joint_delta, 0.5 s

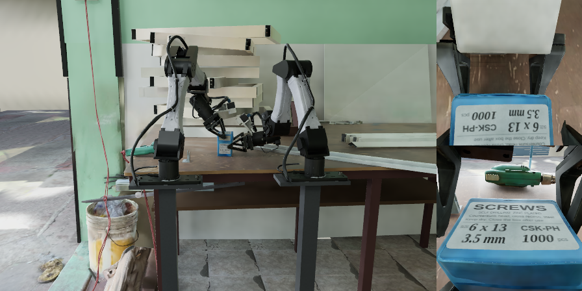R joints 12 121 44 44 -66 -31, 348 2 43, 14 97 -21, 99 -14 1, 75. L joints -14 118 90 -64 40 83, 347 32 83, -17 -61 -78, -98 15 10, 88. Camera -1070 144 347, 98 -6 -21, -6 -100 0

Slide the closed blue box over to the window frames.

R497488499482501499469 L574407502444516511501
